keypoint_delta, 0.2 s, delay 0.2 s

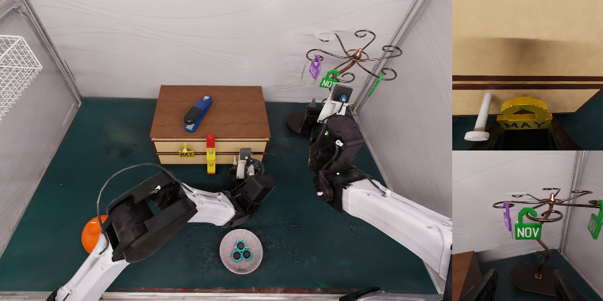R 266 408 460, 28 0 96, 96 0 -28, 57. L 78 657 435, 3 36 93, 100 -4 -1, 44. Camera 688, 3 79 61, 100 -3 0

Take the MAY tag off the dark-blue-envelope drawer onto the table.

R500500500496500501504500499 L493499498485504502495498499
